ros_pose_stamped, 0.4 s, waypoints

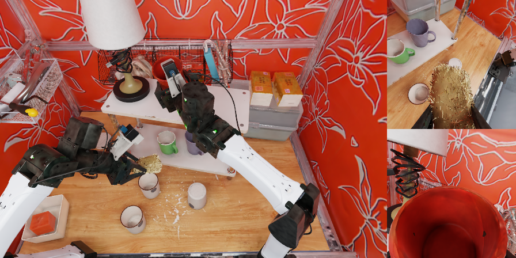R 410 8 476, 92 38 4, 36 -90 25, 78. L 204 103 327, 29 -68 -67, -80 -56 22, 42. Camera -126 -55 882, 64 0 -76, -1 -100 -1
right_pose: {position: {x: 0.4103, y: 0.0076, z: 0.4763}, orientation: {x: -0.657, y: -0.219, z: -0.720, w: 0.049}}
right_gripper: {position: 0.0785}
left_pose: {position: {x: 0.2042, y: 0.1026, z: 0.3268}, orientation: {x: 0.831, y: -0.382, z: 0.299, w: 0.271}}
left_gripper: {position: 0.0422}

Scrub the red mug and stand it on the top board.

right_pose: {position: {x: 0.4607, y: 0.0339, z: 0.4274}, orientation: {x: -0.727, y: -0.203, z: -0.642, w: 0.134}}
right_gripper: {position: 0.0678}
left_pose: {position: {x: 0.2051, y: 0.1037, z: 0.3251}, orientation: {x: 0.834, y: -0.381, z: 0.298, w: 0.267}}
left_gripper: {position: 0.0322}
